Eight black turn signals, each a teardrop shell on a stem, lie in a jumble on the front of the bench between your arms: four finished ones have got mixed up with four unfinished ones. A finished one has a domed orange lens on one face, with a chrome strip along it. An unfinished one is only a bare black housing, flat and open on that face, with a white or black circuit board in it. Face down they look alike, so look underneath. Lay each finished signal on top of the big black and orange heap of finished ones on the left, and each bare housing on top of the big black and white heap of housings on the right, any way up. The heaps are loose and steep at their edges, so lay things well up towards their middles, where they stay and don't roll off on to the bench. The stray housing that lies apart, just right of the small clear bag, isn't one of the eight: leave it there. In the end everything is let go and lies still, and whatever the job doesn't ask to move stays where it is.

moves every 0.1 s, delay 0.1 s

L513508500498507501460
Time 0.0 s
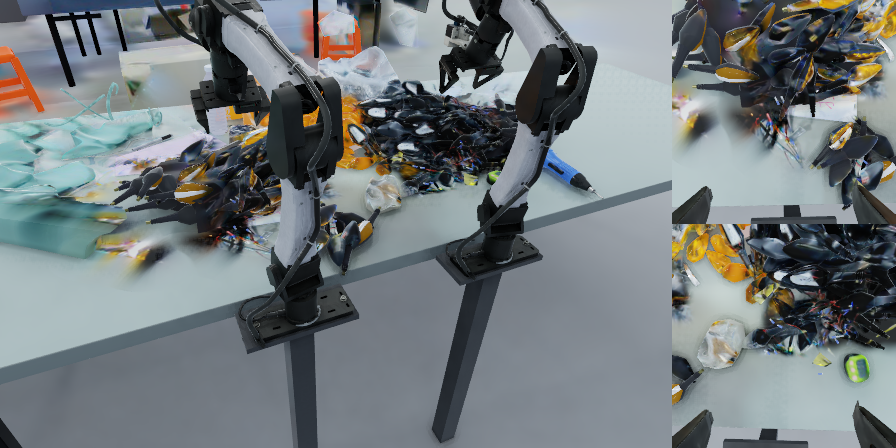C536 R572597516481589541592501540092 L449598466486590541593498536092

L525517499496513501460
L523513500497513502466
L524511500499515504484
L527514501499517504492
L524513500499515503500
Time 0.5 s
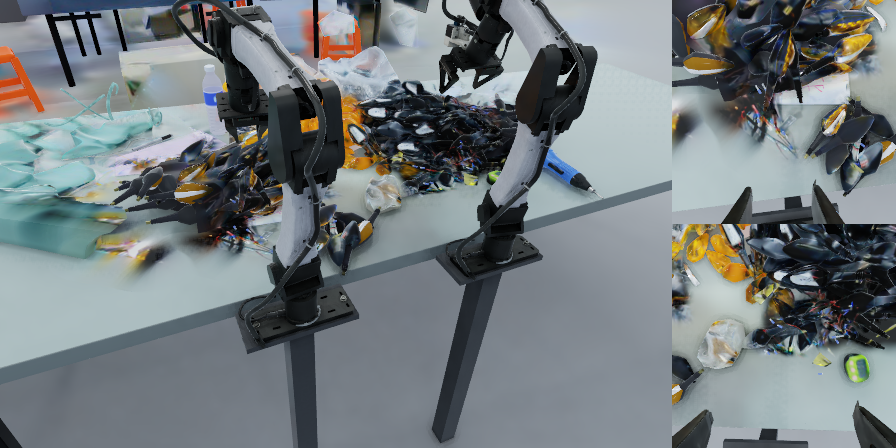C536 R572597516481589541592501540092 L458606465493593536597499523037

L523516500499516503500
L524521501499519503500
L521517500499517503500
L521519500499518503500
L523523502500519503500
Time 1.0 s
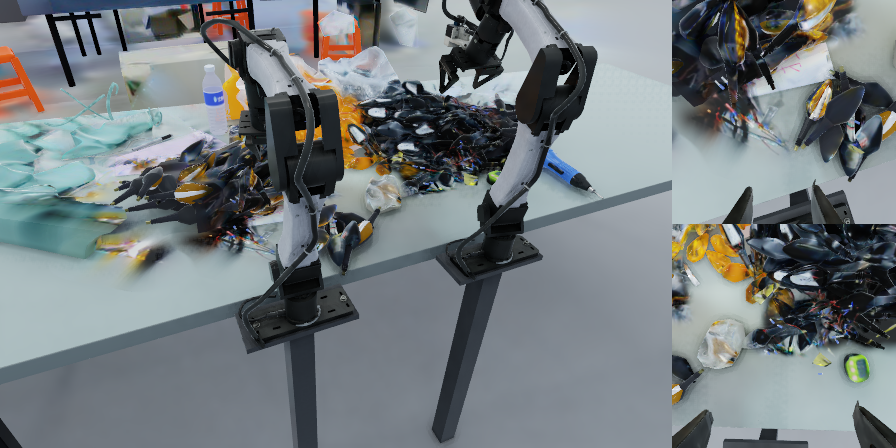C536 R572597516481589541592501540092 L468615464499595532600500502037

L520519500500517502500
L519522500500517501500
L520524502501519501500
L519521501501518500500
L520523501501519500500
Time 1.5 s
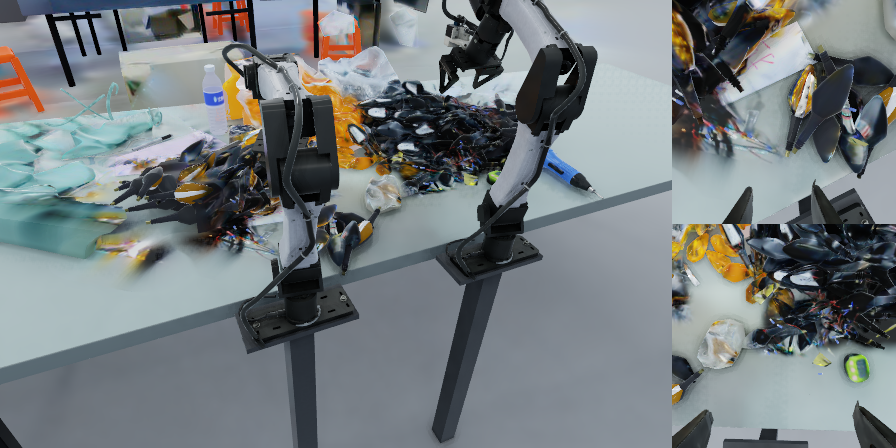C536 R572597516481589541592501540092 L475627464504596527598502481037

L522526502502521499500
L520522501502519498500
L519520501502518497500
L517517503503517497500
L518518502502516497500
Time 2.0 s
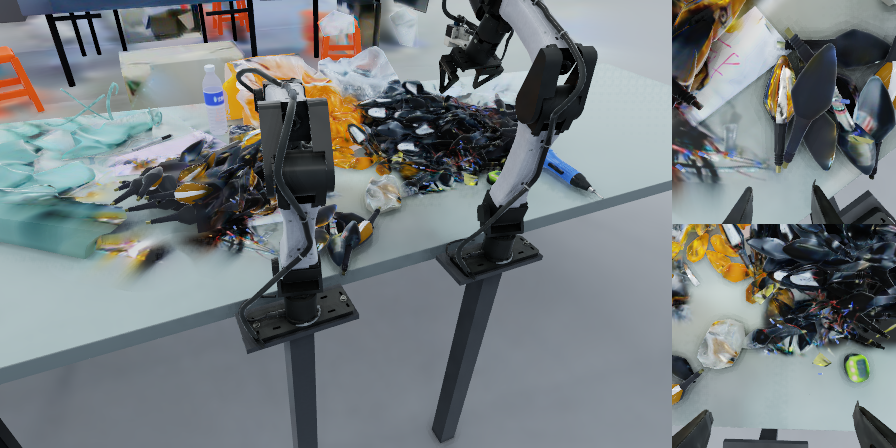C536 R572597516481589541592501540092 L480638463509596525592501462037

L516515502502515497500
L513509502502511497500
L511508502502510497500
L511508503502509497500
L511508503501509497500
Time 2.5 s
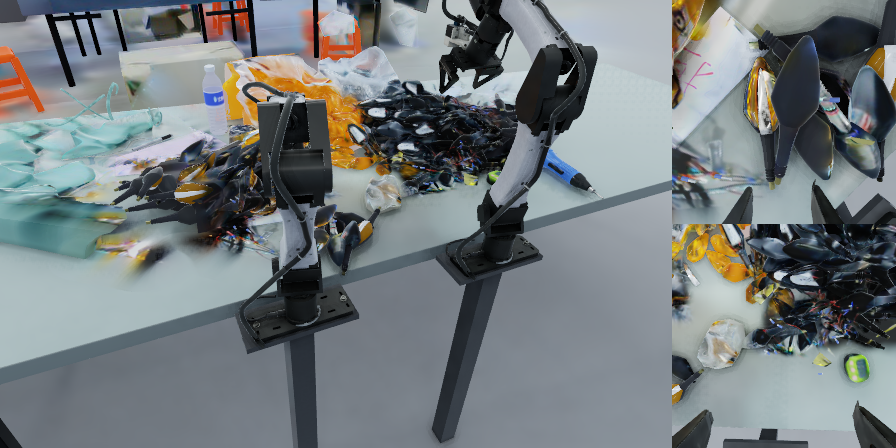C536 R572597516481589541592501540092 L483644463513596524587501451037

L511508503501509497500
L511507503502508497500
L511507502502508497500
L511506502502507497500
L509503503501506497500
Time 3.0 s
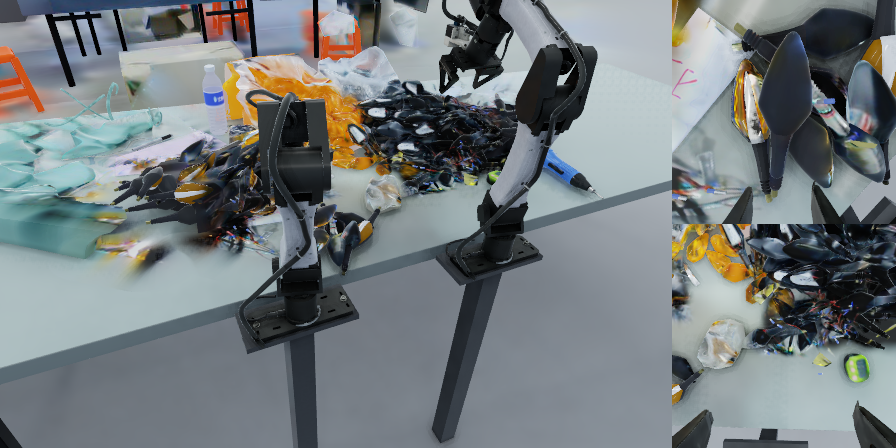C536 R572597516481589541592501540092 L485648463515596523583500445037

L508501503501505497500
L507499504502504497500
L507498504502503498500
L507498504502503498500
L507498504502503498500
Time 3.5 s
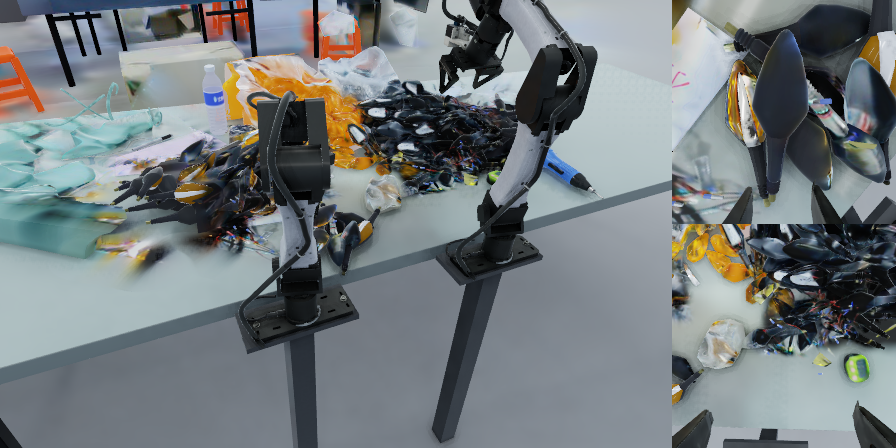C536 R572597516481589541592501540092 L486649463515596522582500443037

L506498504502503498500
L505498504502502498500
L505498504502502498500
L505498503502502498500
L505498504502502498500
L505498504502502498500
L505498504502502498500
L505498504502502498500
L505498504502502498500
L505498503502502498500
L504498502501502498500
L503499501
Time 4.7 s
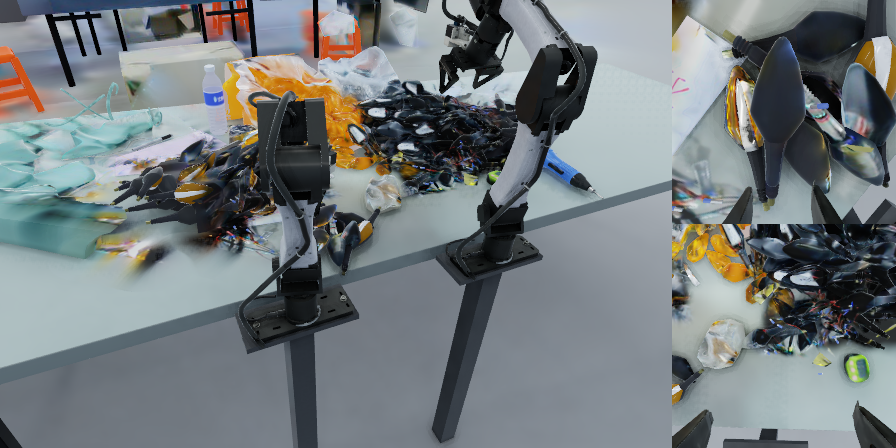C536 R572597516481589541592501540092 L486649463516596522582500442037

L502499501
L502499501
L502499501
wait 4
L496508500498503502500
L491517499495505504500
L491524498494505505500
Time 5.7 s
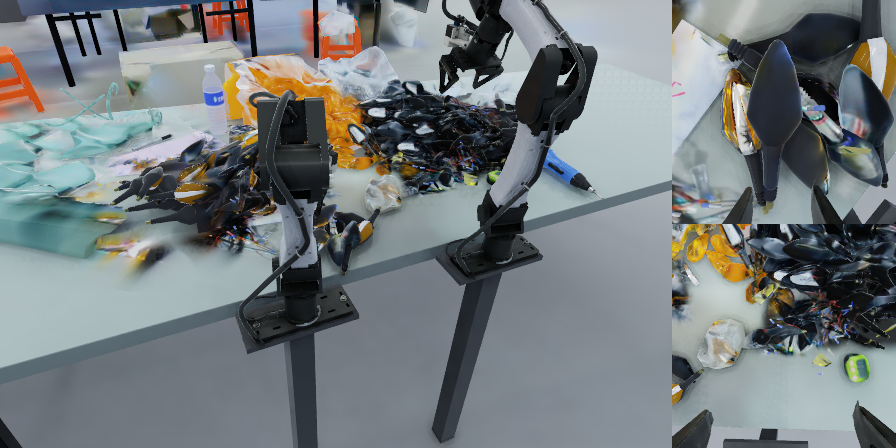C536 R572597516481589541592501540092 L487650464518596521580499440037

L492526497494505506500
L492523496494504507500
L492519496496502506500
L494515496498501505500
L494513496498500504500
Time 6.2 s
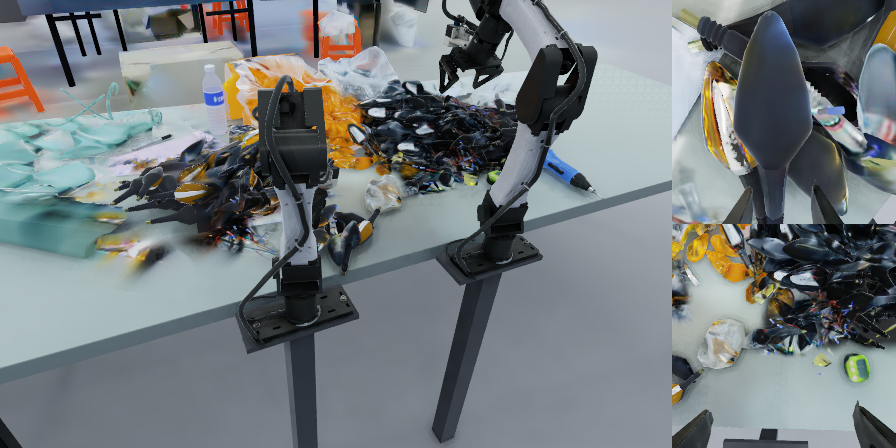C536 R572597516481589541592501540092 L486658464516598515577498436037

L495510496498500503500
L495510497498500503500
L495510497499500503500
L495509497499499503500
L495506496499499503500
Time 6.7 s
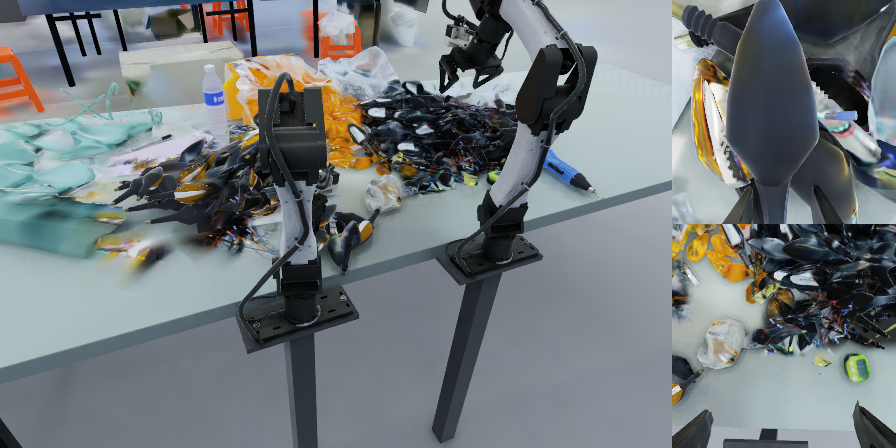C536 R572597516481589541592501540092 L486661464515598515576498435037

L495506494498499503500
L495504496498499503464
L495502498498499503464
L496502498498499503481
L496502499498499503481
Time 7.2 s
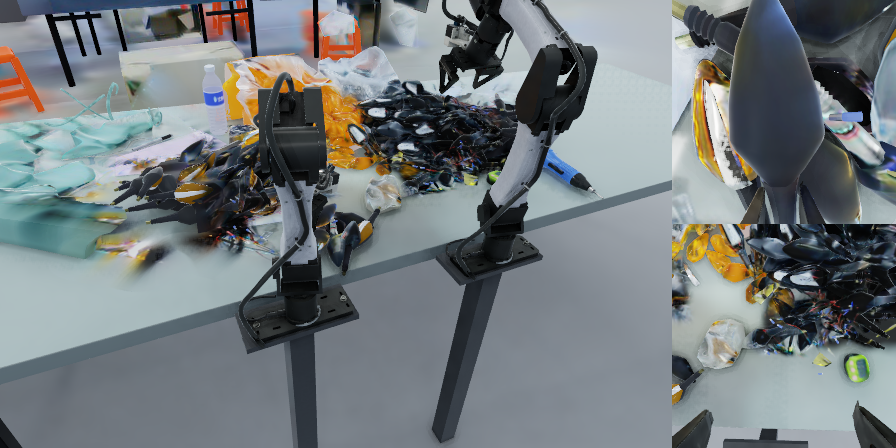C536 R572597516481589541592501540092 L486661464515598515576498435020

L496502499498499503481
L496502499498499502490
L495502499498499502490
L496502499498499502490
L496502499498499502490
L496502498498499502490
L496501498498499502490
L496501499498499503490
L496502499498499502490
L495501499
L496501498498499502490
L496502498
L496501499
L496502498498499502490
L496501499
L496501498498499502490
L496501499
L496502499
L496501499
L496501498498499502490
L496501499
L496501499
L496501499
L496501498
L496501499
L496501499
L496501498
L496501498
L496501498
L495488500
L494475501
R491503494499501500460 L491461508501496503490
R483506488498502500460 L488453517505494503490
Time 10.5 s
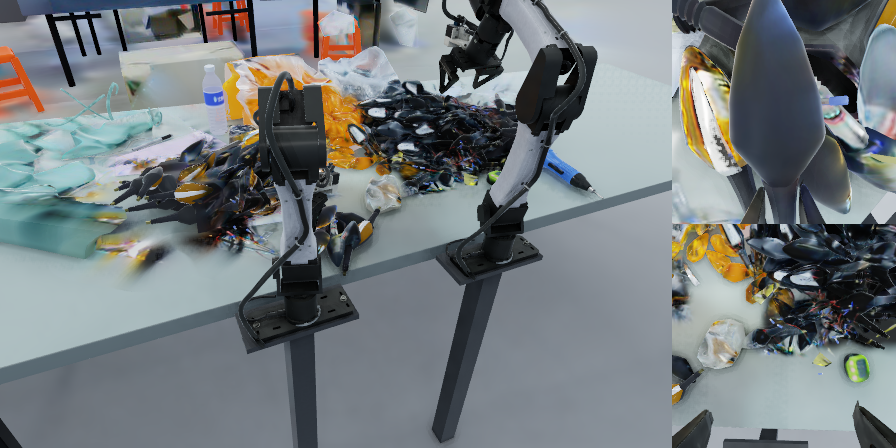C536 R572597516481589541592501540081 L486658462515598509576494436020

R477508484497503499460 L485449518506491504490
R485502487499504500477 L487461514505491503490
R484502486499506500489 L479464515505487503490
R479505482498507499500 L471464514503484503490
R472508477497507499500 L465461517503482504490
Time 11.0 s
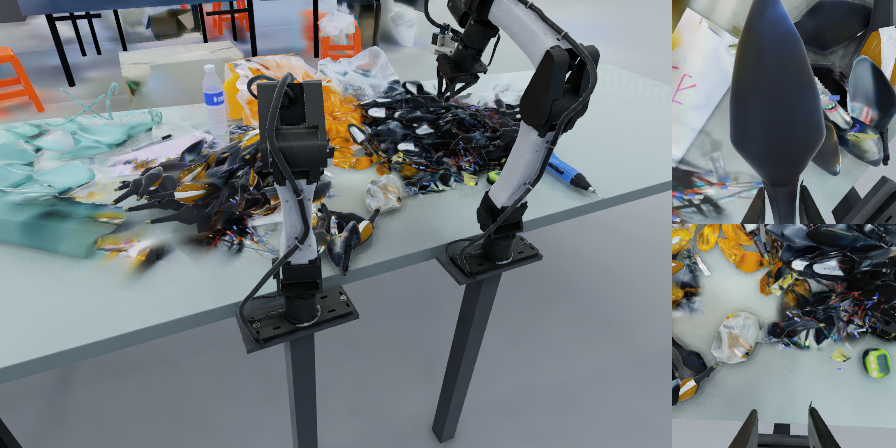C536 R563600511481591536591503541031 L483644466513599511580496441020

R482506483498508499500 L472471515503485504490
R484506484498509499500 L469477513502485503490
R481508482498509499500 L464479512501483503490
R475511478497508499500 L456477515501482503490
R483509484498508499500 L465480512502485503490
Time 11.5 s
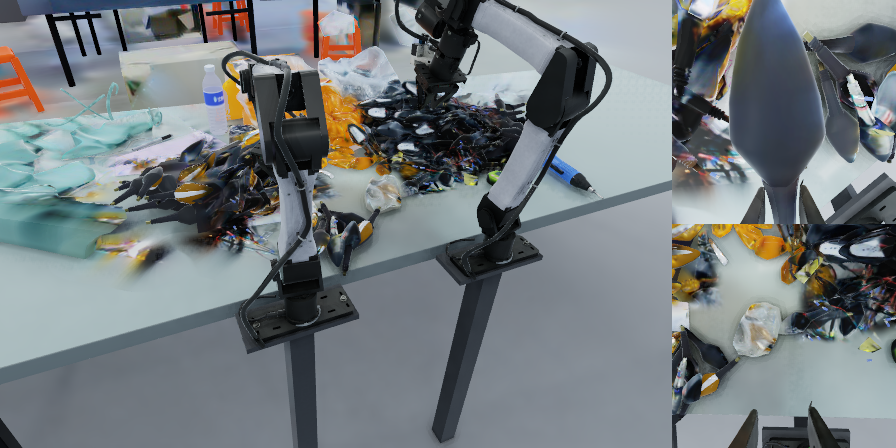C536 R551604503483593532592504538031 L471635472509599513590497456020

R483510486497509498500 L464482512502485503490
R480514485497509497500 L462483513502484503490
R474517482496508497500 L455482516502482503490
R482514487497508498500 L464486511501485503490
R482514488498508498500 L463487510501485503490
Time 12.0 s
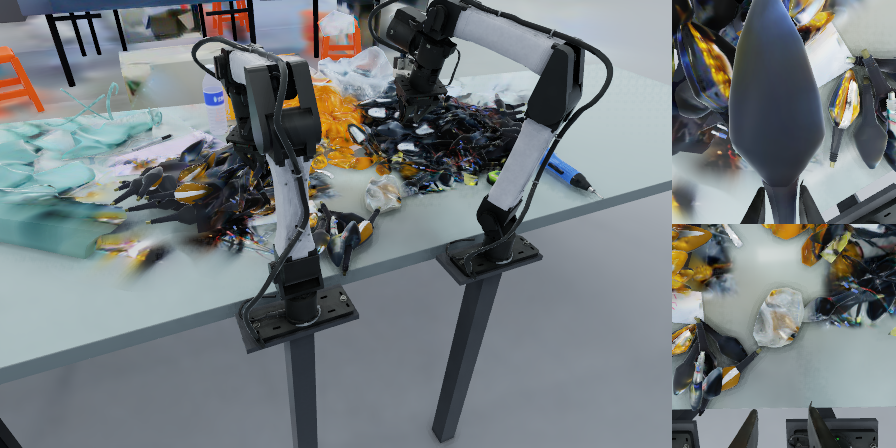C536 R540609495486595528594504534031 L457630478506599515596499472020

R479515486498508498500 L460488512501484503490
R473518483497507498500 L453488515502482503490
R479515489498507499500 L462490510501484503490
R479516489498507499500 L462492509501484503490
R477517488499507499500 L460491511502483503490
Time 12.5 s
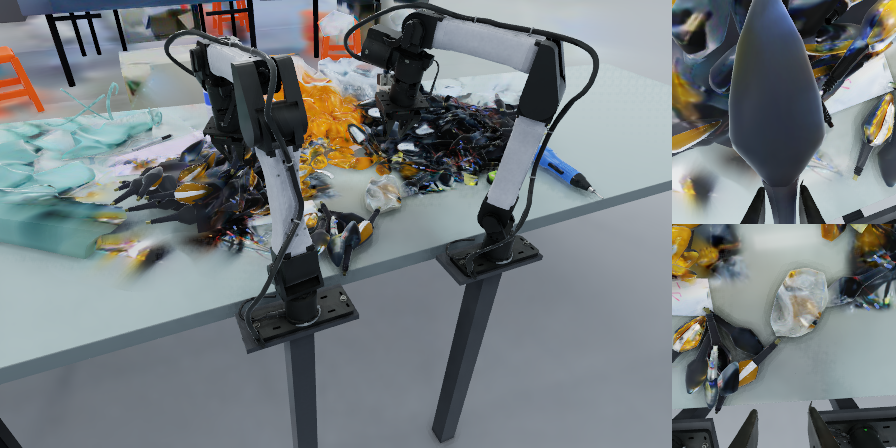C536 R531615488490597523596503529031 L444628484502599517599500488020

R472521484498507498500 L453492514502481503490
R479518488498506498500 L462494509501484502490
R480518489498507498500 L462496509501484502490
R478519488498506499500 L460497510501483502490
R473523484498506499500 L453498513502481503490
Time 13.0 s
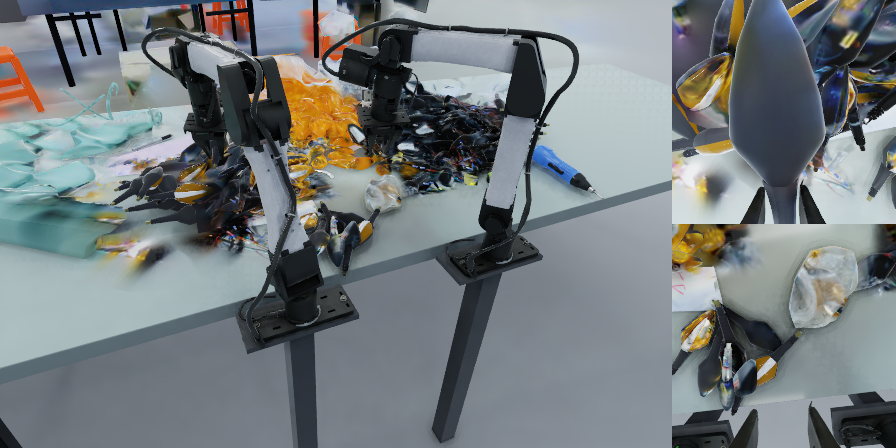C536 R522622482493598520597502523031 L431628490499598518600500505020

R479519487498505499500 L462499507501484502490
R479520486498506499500 L463503507501483502490
R476523484497506499500 L462506508502483502490
R472528481496505498500 L457510510502481503490
R480520486497504499500 L467507505501485503490
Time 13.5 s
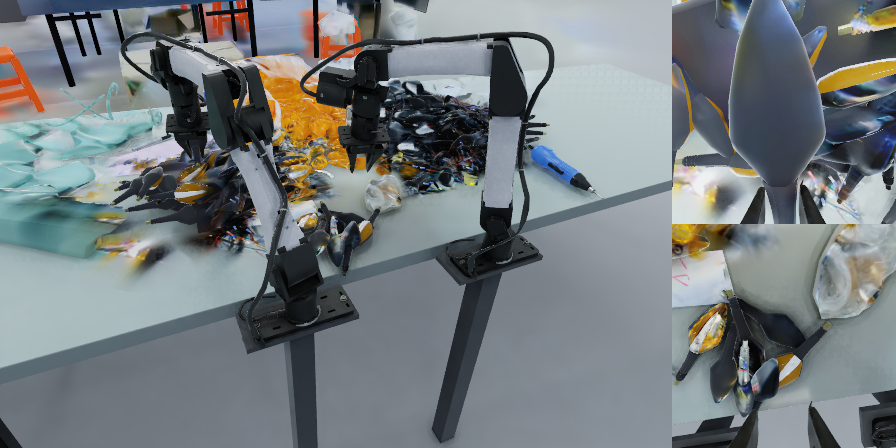C536 R512631476497599517598500519031 L417632496496598519598500522020

R481516488497505500500 L473504503501489503490
R481513489498504502500 L478500502502492503490
R479515488498504501500 L478500502502494504490
R481513489498503501500 L480502501502494503490
R483509491498503501500 L482502501501495503490
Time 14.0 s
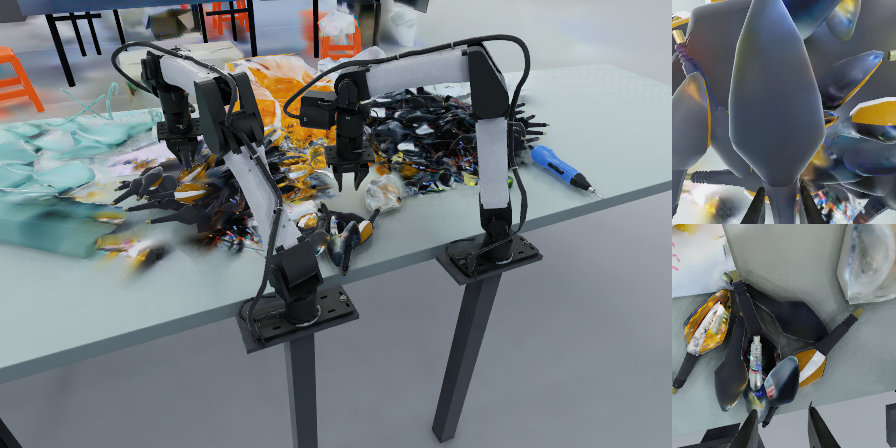C536 R507640471501599513599497515031 L411636498495598519596500529020

R483505493499502502500 L484498500501495503490
R483503494499502503500 L486495499502496503490
R484502495499502503500 L487493498502496503490
R485502495499501503500 L488493498502496503490
R485502495500501503500 L488493498501496503490
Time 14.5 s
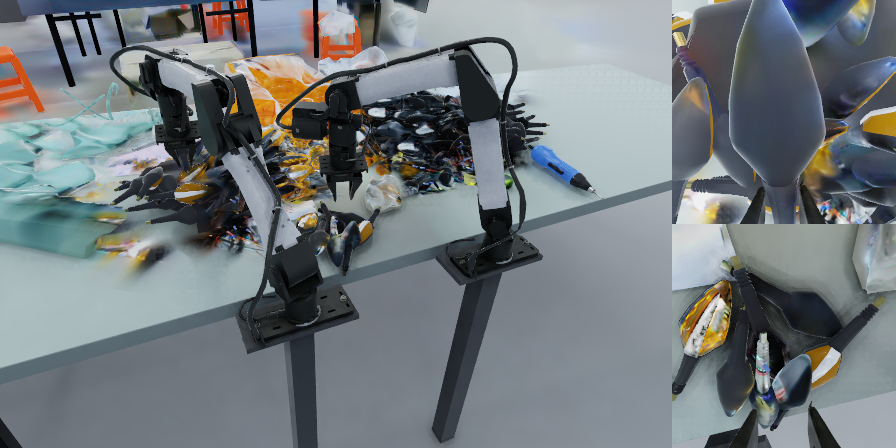C536 R504644469503599510599496512031 L410638499495598518595499530020

R485502495 L489493498501496503490
R487500496 L489493498501496503490
R488498497 L489495497501496503490
R489497498 L489495497501496503490
R489496499 L490495497501496503490
